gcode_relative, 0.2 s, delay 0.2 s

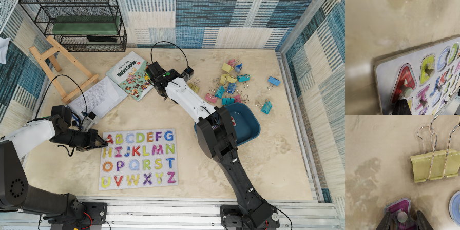R 495 -55 16, 43 -30 -85, -66 -75 -7, 28. L 249 244 18, 3 -64 -77, 6 -77 64, 0. Camera 47 -41 791, 40 2 -92, 2 -100 -1

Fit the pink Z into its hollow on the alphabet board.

T1 G91 G1 X0.4 Y0.2 Z-0.3 A0.0 B0.0 C0.0 S28.1
T2 G91 G1 X0.0 Y0.4 Z0.0 A0.0 B-0.3 C0.0 S0.0
